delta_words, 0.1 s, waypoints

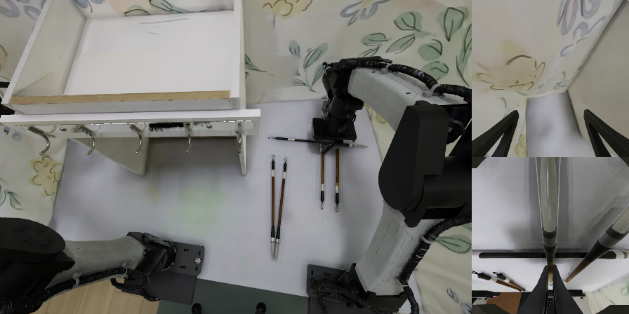R 211 594 224, -3 96 -29, 99 -1 -13, 7. L -465 301 253, 12 55 83, 99 0 -14, 94. Camera 614, -7 94 33, 100 7 0

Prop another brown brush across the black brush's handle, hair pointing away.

R left 3 near 3 tipnear 1 cw 1 close 7 L right 0
